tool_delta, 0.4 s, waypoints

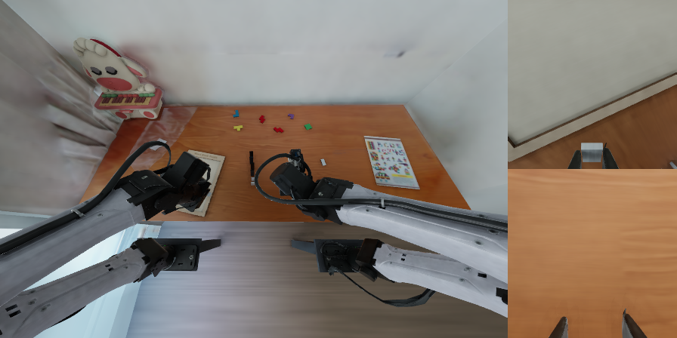R 131 498 192, 3 79 62, 100 -6 2, 37. L -184 501 138, 4 96 27, 50 -26 82, 13. Camera 564, -1 91 42, 100 1 0

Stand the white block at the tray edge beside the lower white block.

R538555518510460495499 L451532504484543537487
